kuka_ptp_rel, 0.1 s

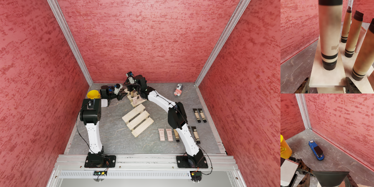R joints 39 139 126 -6 -3 -2, 536 147 224, 68 65 -33, 69 -72 0, 50. L joints 2 124 70 33 56 19, 525 179 118, 54 -81 -20, -83 -55 -1, 51. Camera -120 50 894, 63 -1 -78, 0 -100 1

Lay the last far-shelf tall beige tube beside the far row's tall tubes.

R: PTP_REL {A1 -0.01, A2 0.04, A3 -0.05, A4 0.05, A5 -0.01, A6 0.00}
R: GRIP(51.5)
L: GRIP(43.3)
